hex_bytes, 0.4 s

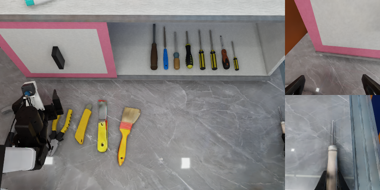R 482 862 241, -2 75 66, 100 1 2, 19. L -347 795 364, -21 34 92, 98 7 20, 96. Camera 879, -1 91 42, 100 1 0

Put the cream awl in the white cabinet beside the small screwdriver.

87D7EB7708157F97FCFFF800800800800800800000
